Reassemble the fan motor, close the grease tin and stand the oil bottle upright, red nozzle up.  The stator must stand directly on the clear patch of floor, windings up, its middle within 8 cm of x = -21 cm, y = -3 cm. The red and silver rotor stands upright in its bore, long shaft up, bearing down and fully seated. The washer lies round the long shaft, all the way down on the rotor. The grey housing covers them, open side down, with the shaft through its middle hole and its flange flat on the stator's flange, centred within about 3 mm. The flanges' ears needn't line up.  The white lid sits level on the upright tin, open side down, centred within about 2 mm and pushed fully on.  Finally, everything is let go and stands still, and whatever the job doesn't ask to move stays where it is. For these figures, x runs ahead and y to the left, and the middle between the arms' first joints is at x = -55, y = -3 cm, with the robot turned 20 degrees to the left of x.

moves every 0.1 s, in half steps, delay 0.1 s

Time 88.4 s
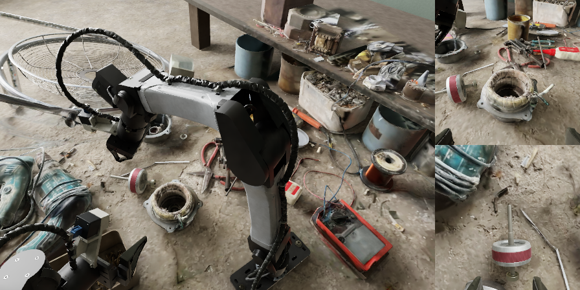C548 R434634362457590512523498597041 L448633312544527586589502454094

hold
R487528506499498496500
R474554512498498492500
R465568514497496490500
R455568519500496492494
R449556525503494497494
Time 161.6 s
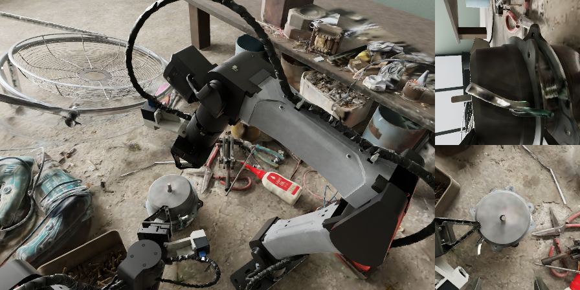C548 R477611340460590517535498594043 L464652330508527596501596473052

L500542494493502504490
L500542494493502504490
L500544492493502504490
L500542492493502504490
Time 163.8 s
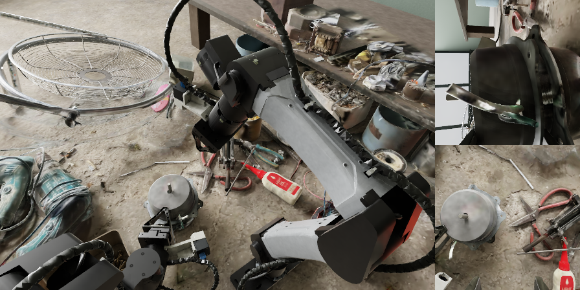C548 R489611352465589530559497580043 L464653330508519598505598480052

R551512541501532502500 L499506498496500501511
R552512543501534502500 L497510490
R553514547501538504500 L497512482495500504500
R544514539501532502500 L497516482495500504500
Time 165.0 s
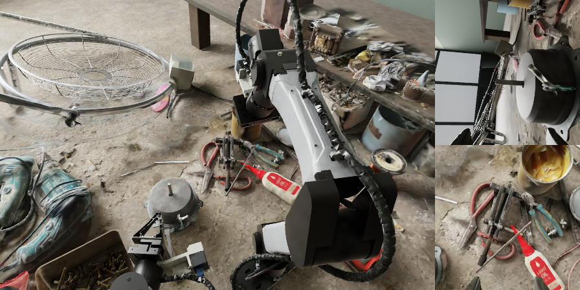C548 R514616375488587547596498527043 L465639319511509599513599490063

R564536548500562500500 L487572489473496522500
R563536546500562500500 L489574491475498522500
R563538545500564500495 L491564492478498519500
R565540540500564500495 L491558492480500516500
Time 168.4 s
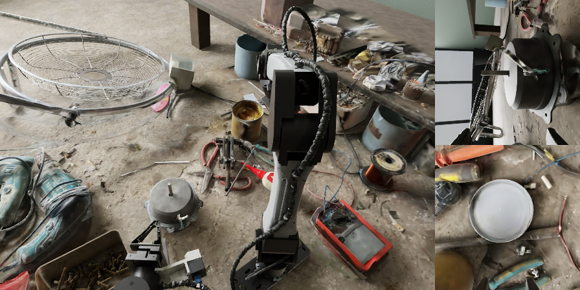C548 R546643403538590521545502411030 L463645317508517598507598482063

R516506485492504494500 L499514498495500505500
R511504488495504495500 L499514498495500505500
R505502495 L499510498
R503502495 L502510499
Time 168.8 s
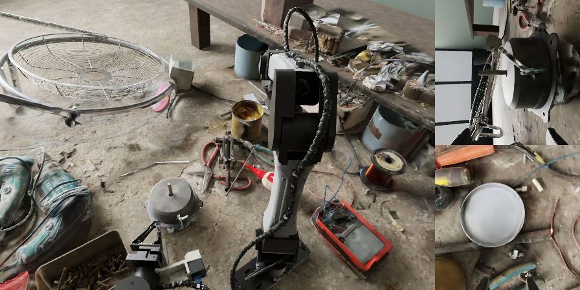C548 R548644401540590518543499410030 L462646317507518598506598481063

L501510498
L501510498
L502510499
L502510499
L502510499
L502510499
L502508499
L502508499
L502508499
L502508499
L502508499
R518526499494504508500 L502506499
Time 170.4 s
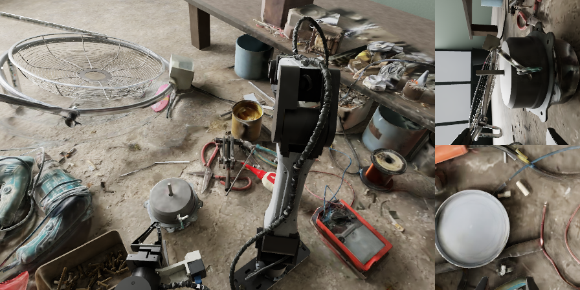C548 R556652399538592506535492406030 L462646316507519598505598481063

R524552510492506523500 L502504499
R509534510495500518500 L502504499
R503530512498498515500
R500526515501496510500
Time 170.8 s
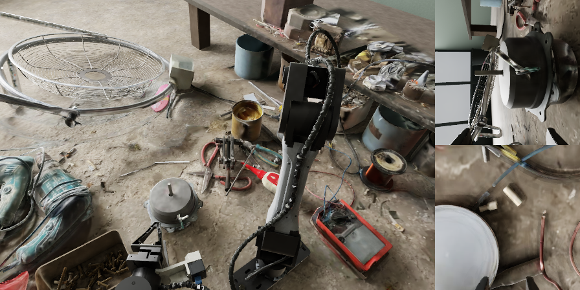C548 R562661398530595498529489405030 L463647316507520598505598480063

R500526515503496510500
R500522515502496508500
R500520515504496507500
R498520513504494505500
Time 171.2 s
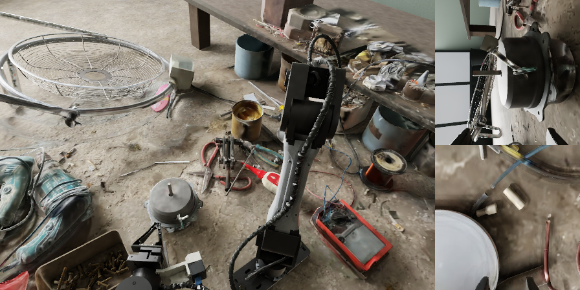C548 R563664399528596497529488405030 L463647316507520598504598479063

R498522513504494505500
R499524511504494505500
R498528507502496506500
R497526505500496506500
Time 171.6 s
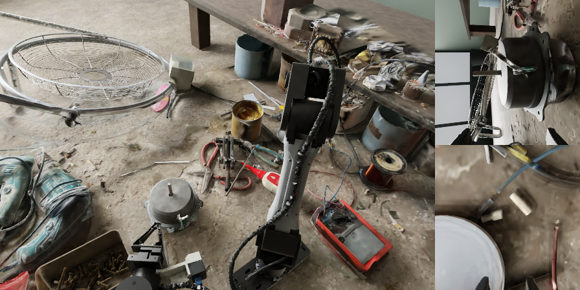C548 R563666400529596498529490405030 L463647316507520598504598479063

R495520504500496506500
R493514504502496506500
R493510504502496506500
R492510502502496506500
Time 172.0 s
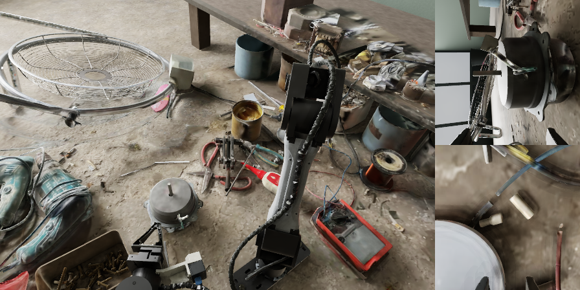C548 R564668400529596498529489405030 L463647316507520598504598479063

R492508502502496506500
R492508502502496506500
R492508502502496506500
R492508502502496506500
R492508502500496506500
R492508502500496506500
R492508502500496506500
R492508502500496506500
R492508502500496506500
R492506502500496506500
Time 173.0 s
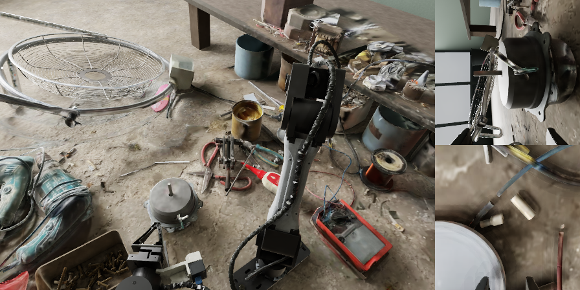C548 R564668400528596498529490405030 L463647316507520598504598480063

R494506502502496506500
R496504501
hold
hold
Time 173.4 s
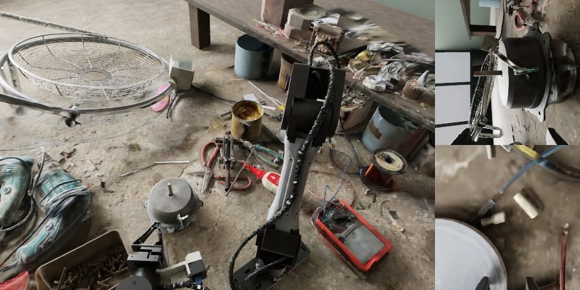C548 R563669400527596499530490405030 L463647316507520598504598480063

hold
hold
hold
hold
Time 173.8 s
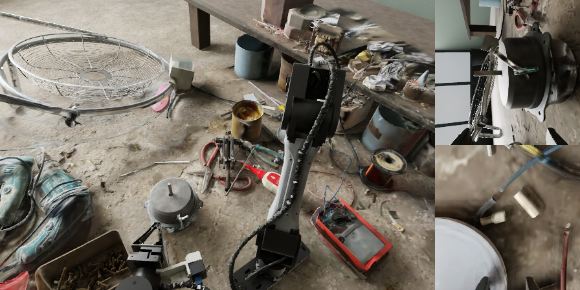C548 R563670400526597499531490405030 L463647316507520598504598480063

R501496502
R501496502
R501496502
R501494502
R501492504
R501492504
R501492504
R501492504501500498495
R501492504501500498495
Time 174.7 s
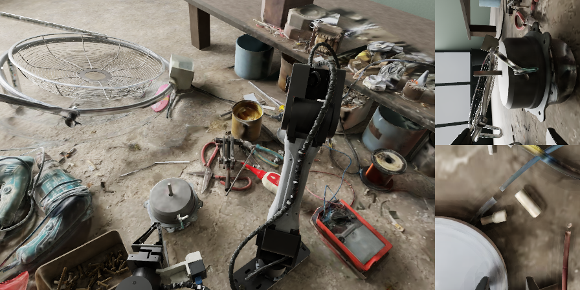C548 R563670400526597499531491405029 L463647316507520598504598480063

R501492504501500498495
R501492504501500498495
R501492504501500498495
R501494504501500498495
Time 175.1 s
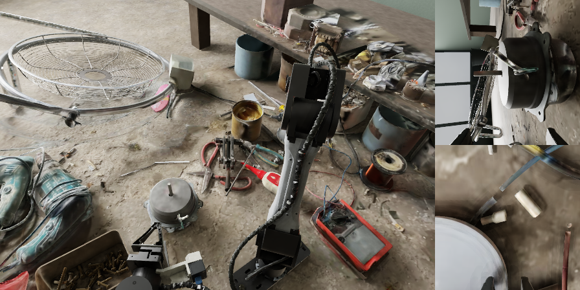C548 R563670400526597499531491405022 L463647316507520598504598480063

R501494504501500498495
R501494504501500498495
R502494501502500499495
R503494503502500499495
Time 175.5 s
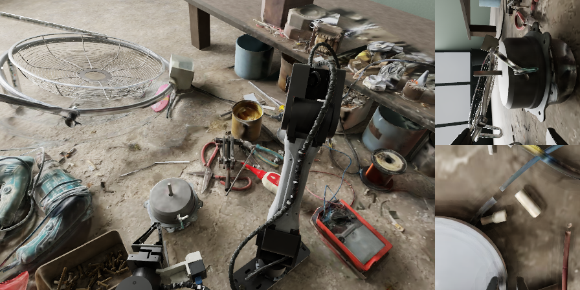C548 R563670400526597499531491405015 L463647316507520598504598480063

R503494503501500498495
R501494504501500498495
R501494504502500499495
R502494501502500499495
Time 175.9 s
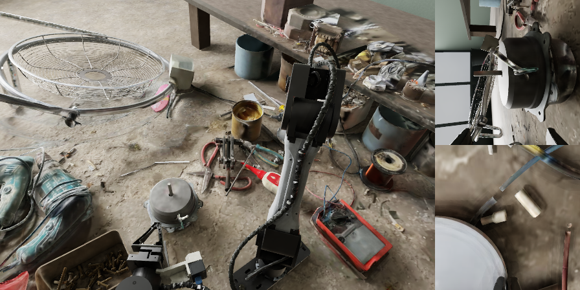C548 R563670400526597499531491405005 L463647316507520598504598480063

R502494501
R501494504
R501494504
R501494504
R501494504 L500470500
R501494504 L500440500
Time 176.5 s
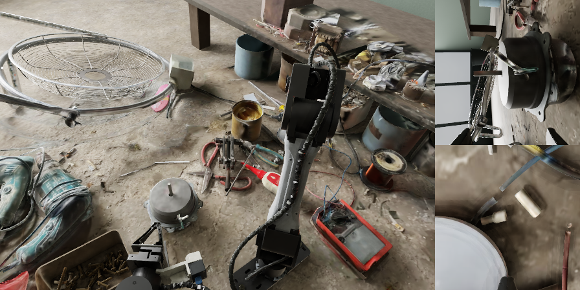C548 R563670400526597499531491405001 L463647316507520598504598480063

R501494504 L500426500
R501494504 L497436497493500504500
R501494502 L495464495483500513500
R501494502 L494478493480500516500
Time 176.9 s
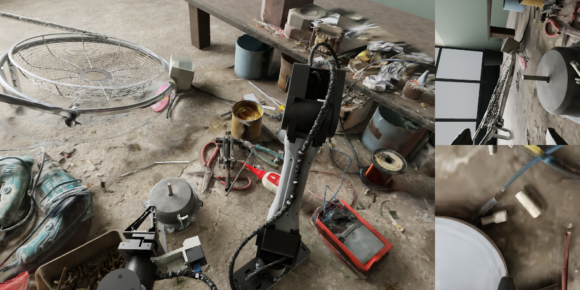C548 R563670400526597499531491406001 L463629317508511599511599488063

R495450491 L495458495482502516500
R491406477 L495440495483500513500
R484382473504492499500 L496460495482496480500
R479380471504484499500 L498494494481492447500
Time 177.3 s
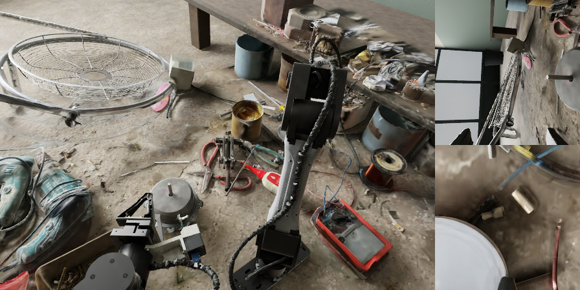C548 R563663400526597500532492405001 L463615317508513599511598486063

R474406468499478498500 L495532495478490429500
R466430468498466499500 L496536495478484400500
R457440473499456498500 L497524497481480374500
R452442478501448498500 L499520498482478357500
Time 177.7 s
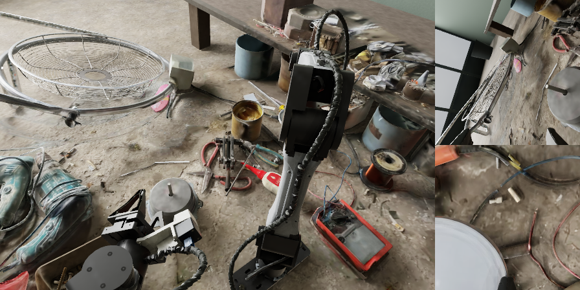C548 R561646397528596508541496409001 L463615317508517598545587482063

R451448481504446499500 L498516499481476347500
R448458486502444499500 L499516498482476343500
R445468489501442502500 L499516498484474340500
R440474494501442502500 L499516498484474340500
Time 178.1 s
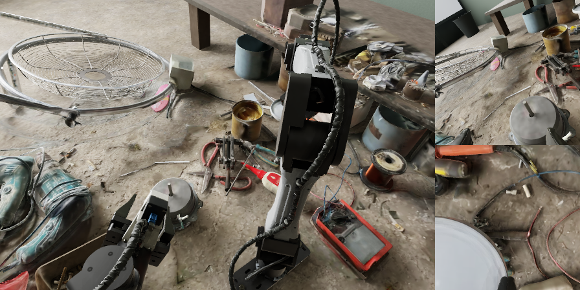C548 R555635395527594520563498422001 L463615317508517598593534487063

R435478500501440504500 L499516498484474340500
R432484503499440504500 L499516498484474340500
R429488508498440507500 L498516499484474340500
R425492513498440507500 L498516499484474340500
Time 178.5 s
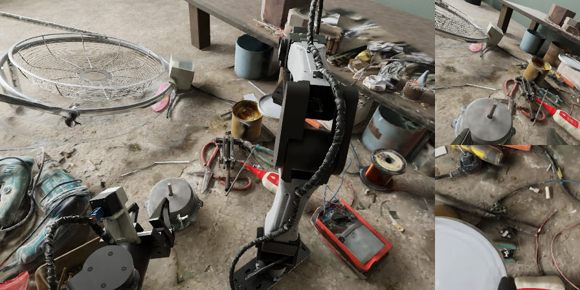C548 R547630396521594529582499443001 L463615317508517598591459500063

R422490518498440509500 L498516499484474340500
R418486526501440510500 L499516498484472340500
R417490530501442510500 L499516498484472340500
R424500526497448511500 L505506526487486387500
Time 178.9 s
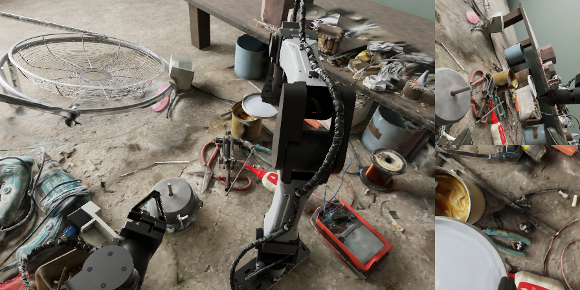C548 R537627398510594533595501468001 L463616317508517598535407513063

R432510524495452510500 L511492553491500432500
R437516520493456510500 L517476574495514468500
R452516514494468508500 L522468556501516483500
R450512514495468510500 L530464556504524491500
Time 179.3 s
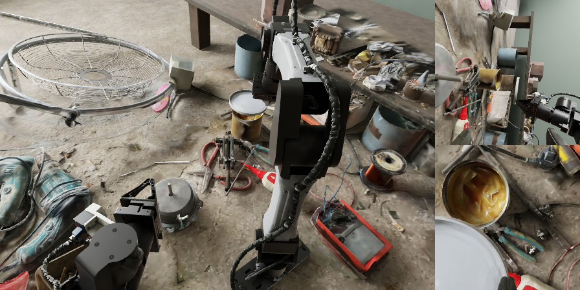C548 R529626402501594534599503489001 L463616325509520598501402520063

R449510517495468510500 L534468561505526496500
R441510521495464510500 L533472580502528501500
R450514514494470508500 L527478557503524503500
R449514512494470508500 L529480558505526503500
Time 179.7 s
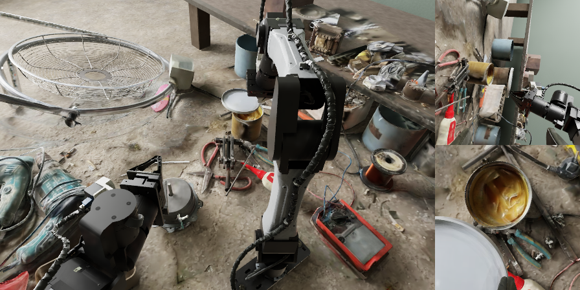C548 R523625404495594533600504503001 L466613336517520596499402520063

R448514513495468510500 L531486564505526505500
R441510519495464510500 L530492583505526505500
R449514512495470510500 L525494559505522505500
R447514511493470510500 L524496555505522505495
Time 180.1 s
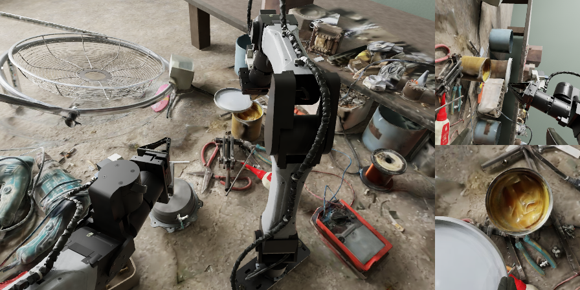C548 R518624407489594532598505517001 L469612347526520595501402520063

R446514509493468510500 L524498562507522504495
R440512515493464510500 L526504582507522504500
R449514510493470510500 L519508561505518505500
R448516509492468509500 L518512557505518505495
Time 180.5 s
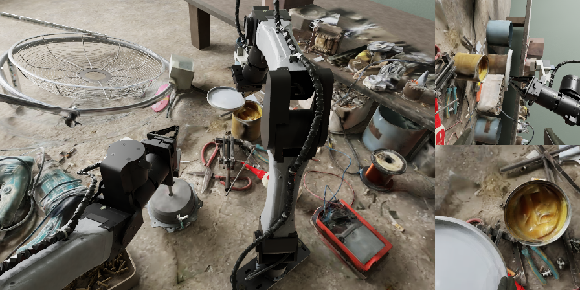C548 R513624409484594530595507530001 L472614358533519592503402519059

R446516507490466509500 L519510561508518506495
R441514511493464510500 L519512576508518506500
R446516507493470510500 L515516558505516505500
R462520498490480509500 L516512548505514505500
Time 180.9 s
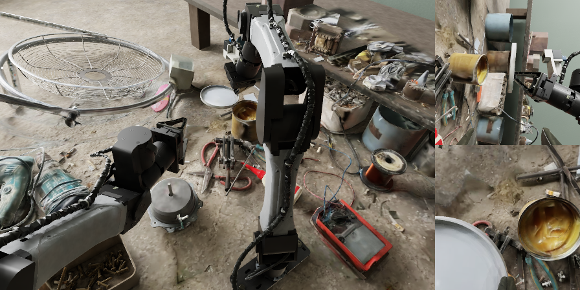C548 R507623412479594527590508544001 L475617368538519590506402518055

R474518495490488509500 L515506539505512503500
R478518496492492509500 L516502541505510503500
R480518497492494509500 L510506537503508503500
R481518499492496509500 L507510531503506503500
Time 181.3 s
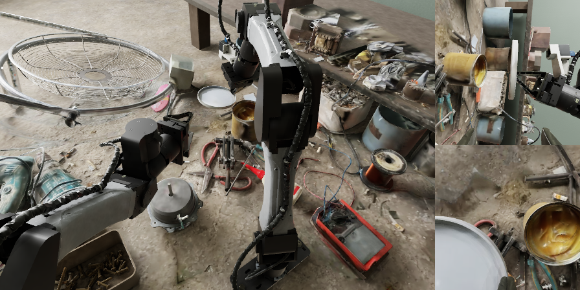C548 R505623411477594525587509548001 L478618375542518589506402516055

R481518499492496509500 L503510526501506504500
R481518499494496508500 L502512522501504504500
R481518499494496508500 L502510522501504504500
R482518501494496508500 L502512522501504504500
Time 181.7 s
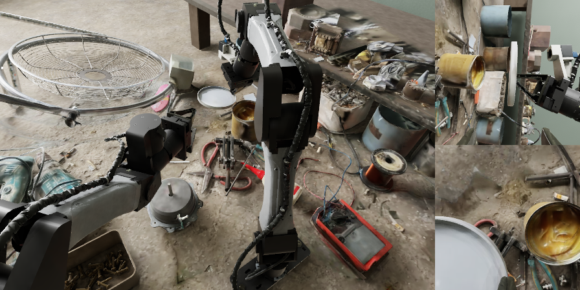C548 R505623411477594524587509548001 L480619378543517589506401516055

R482518501494496508500 L502514522501504504500
R482518501494496508500 L501514516499504504500
R481518499494496508500 L499512511499504504500
R482518501494496508500 L498508507501504504500
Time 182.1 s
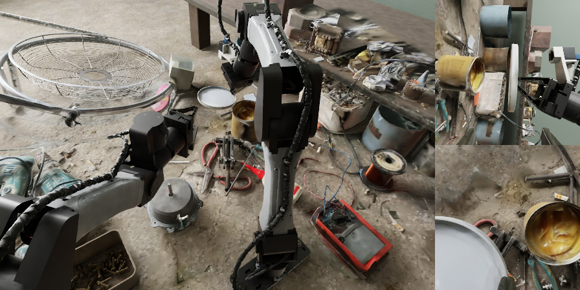C548 R505623411476594524587509548001 L480619381543517589506401515055

R484518501493498506500 L497510505499504504500
R485518500493498506500 L495512505499504504500
R485516500495498505500 L495512505499504504500
R485516500495498505500 L495512505499504504500
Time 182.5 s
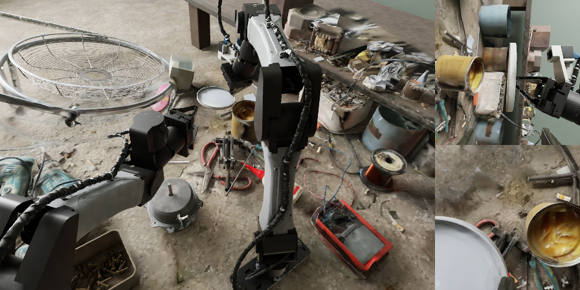C548 R505624411476594524587510549001 L481619381544516588506401515055

R485516500495498504500 L495512505499504504500
R485516500495498504500 L495512505
R485516500495498504500 L495510504
R487516499495498504500 L499508502
R488514501495498504500 L502504499
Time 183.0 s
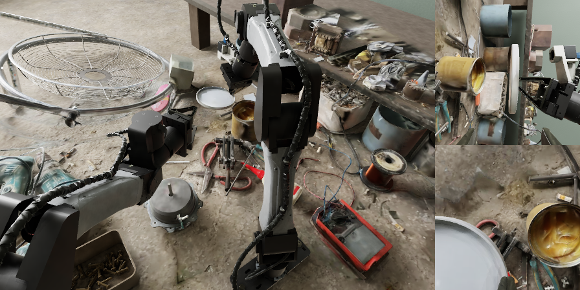C548 R504624411475594523587510549001 L480620381544517588508401515055

R490514501495498505500 L502504499
R490510501497498505500 L502504499
R490508501 L502504499
R492508500 L500504500
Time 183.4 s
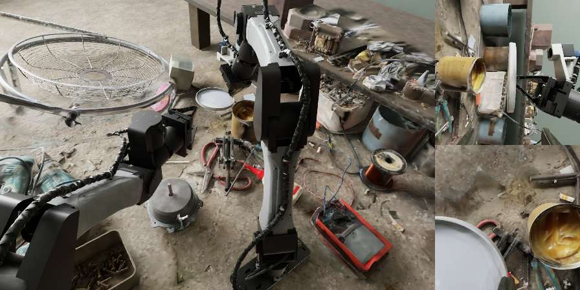C548 R504625411475594523586511549001 L480620381545517588508401515055

R492508500 L500504500
R492508500 L500504500
R492508500 L500504500
R492508500 L500504500
R492508500
R492508500
R494508500
R494508500
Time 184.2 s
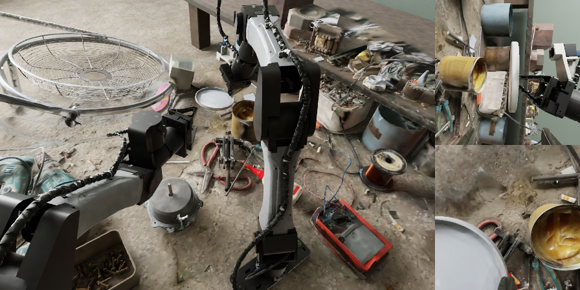C548 R504625411474594522586512549001 L480620381545517588508402515055

R496508501
R498506501
R498506501
R498506501 L512502520503500503495
R498506501 L523502535506500507495
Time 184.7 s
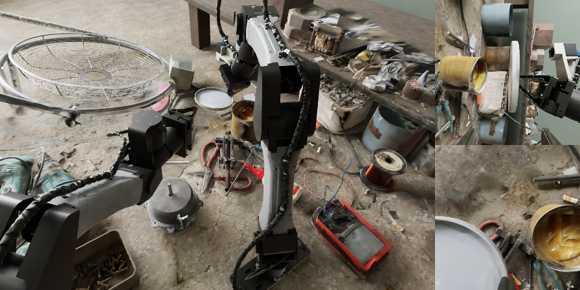C548 R503625411473594522586513549001 L480620382545517588509402515054

R498506501 L526504540506500507490
R498506501 L522506533504498505490
R498506501 L522506525502498506490
L521502523503498503494
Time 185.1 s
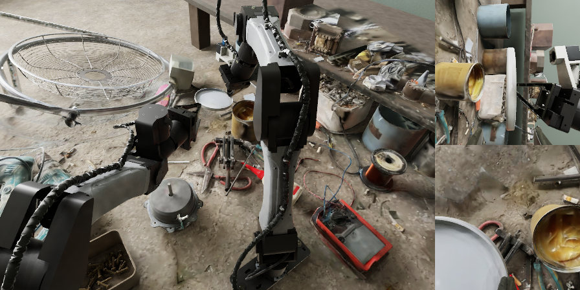C548 R503625411473594522586513550001 L482621388545516588511401512041

L518502518
L513506515501498502493
L512508513499498502495
L513506515
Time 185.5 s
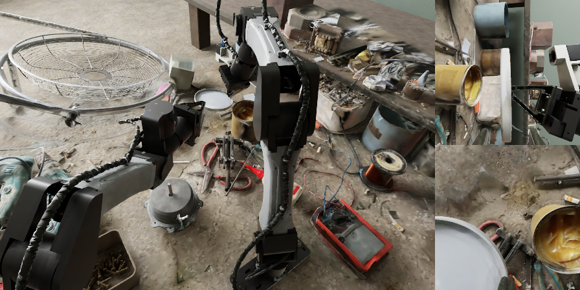C548 R503626411473594522586513550001 L485621392546515588512401511033

L513504515
L513506511
L510508505
L509508502
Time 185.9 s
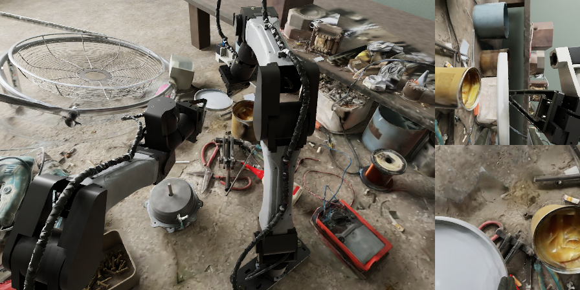C548 R503626411473594522586513550001 L486621394546515588512401511032

L506506500
L506502500
L506502498
L506502498
L506502498500496500495
L506502498500496500495
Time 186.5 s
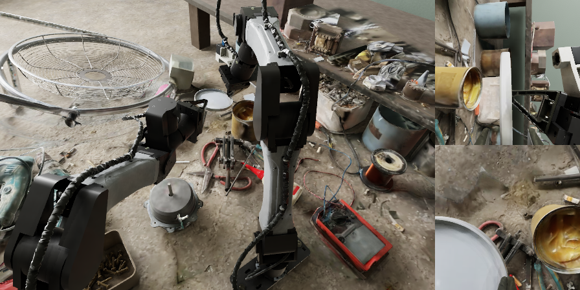C548 R503626411473594522586513550001 L486621394546516588512401511031

L506502498500496500490
L506502498500498500490
L506502498500498500490
L506502498500498500490
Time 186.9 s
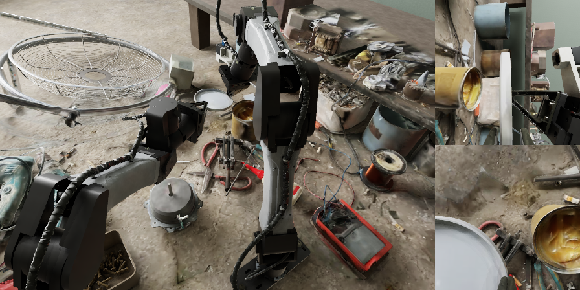C548 R503626411473594522586513550001 L486621394545516588512401511019

L504502499500498500492
L504502499500498500494
L504498499502498499495
L504498499502498499495
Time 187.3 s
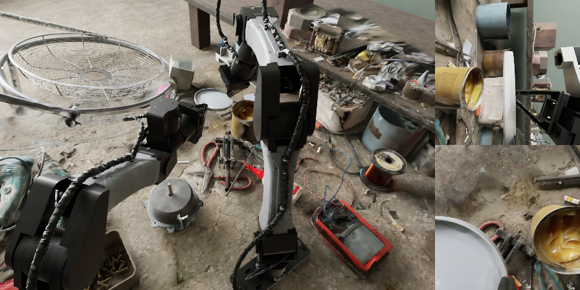C548 R503626411473594522586513550001 L486622394545517588513402512009

L504498499502498499495
L504498499502498499495
L504498499502498499505
L504498499
L504498499
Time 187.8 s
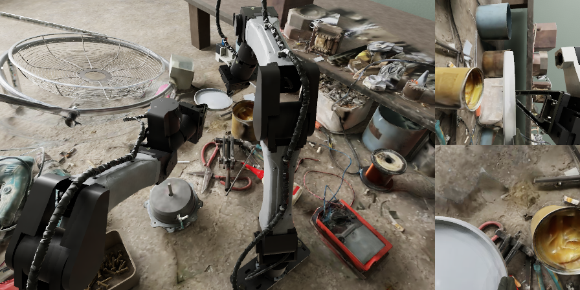C548 R503626412473594522586513550001 L486622394544517588513402512008

L504498499
hold
hold
hold
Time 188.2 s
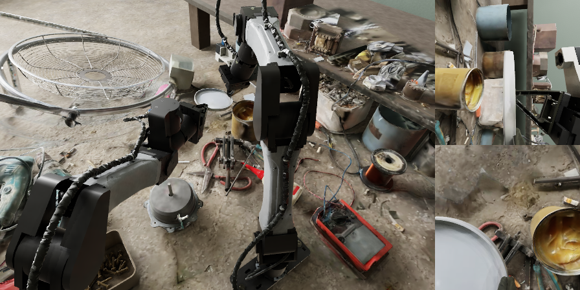C548 R503626412473594522585513551001 L486622394544517588513402512009

hold
hold
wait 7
R501500498498502501520
R501500498498502501520
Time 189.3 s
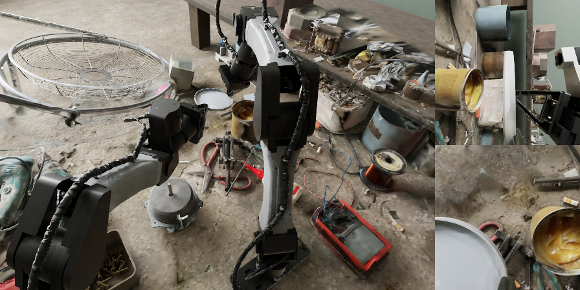C548 R503626412473594522586513550004 L486622394543516589513402512009

R500500500498500501513
L496496501
R499498504 L496496501
R499496504 L496496501
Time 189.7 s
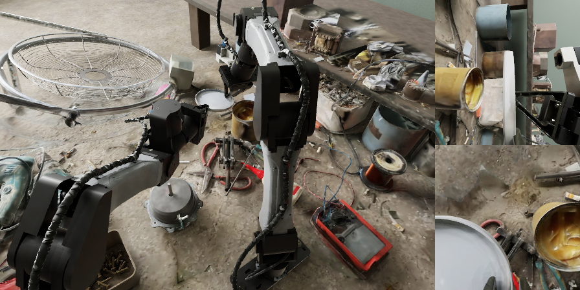C548 R503626411473594521586514548020 L487623394544516589513402512009

R512470497512498505500 L496494501
R521444488523498508500 L496494501
R526432482526498511500 L496494501
R549436482536496510500 L494494502
R568448491547492512500 L494500502
R573468494548490509500 L494504502
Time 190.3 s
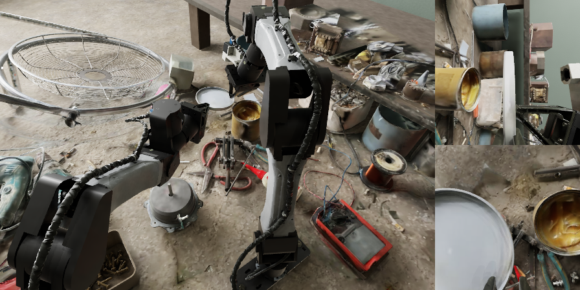C548 R508622405469592525587516547020 L487621394544514589512401510009

R576468505554488507500 L494504500
R574464512559486508500 L494506500
R572464513560484506500 L494506500
R576462510562484505500 L494506500
